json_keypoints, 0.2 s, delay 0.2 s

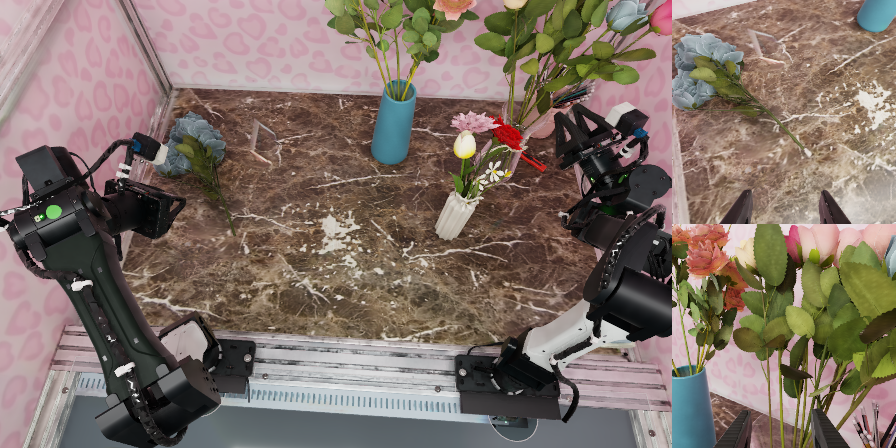R 426 -371 296, 85 46 24, 47 -88 4, 38. L 210 334 279, 65 -25 -72, -34 -94 1, 42. Camera -122 28 871, 46 3 -89, 6 -100 0
{"right": {"points": [323.1, -426.6, 267.1, 412.0, -345.5, 295.0, 439.2, -397.2, 297.3]}, "left": {"points": [131.5, 363.7, 365.2, 199.3, 304.8, 279.8, 220.5, 363.1, 278.9]}}

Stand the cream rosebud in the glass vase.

{"right": {"points": [306.4, -414.7, 289.0, 396.4, -332.2, 307.9, 424.2, -383.7, 309.5]}, "left": {"points": [131.6, 363.7, 365.3, 192.3, 285.5, 280.1, 227.5, 382.3, 278.6]}}
